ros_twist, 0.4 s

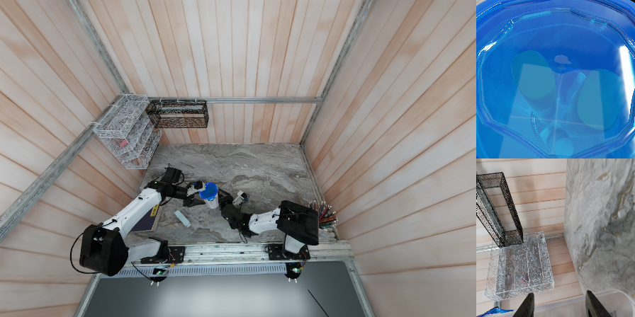R 249 29 146, 88 43 -18, -21 2 -98, 42. L 224 115 153, 6 -79 -61, -100 -8 0, 55. Camera -122 -53 882, 64 -2 -77, -2 -100 0

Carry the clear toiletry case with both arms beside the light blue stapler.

right_twist: {linear: {x: -0.059, y: 0.095, z: -0.001}, angular: {x: 0.01, y: 0.00, z: 0.05}}
right_gripper: {position: 0.042}
left_twist: {linear: {x: -0.056, y: 0.094, z: -0.002}, angular: {x: -0.03, y: 0.04, z: 0.11}}
left_gripper: {position: 0.054}
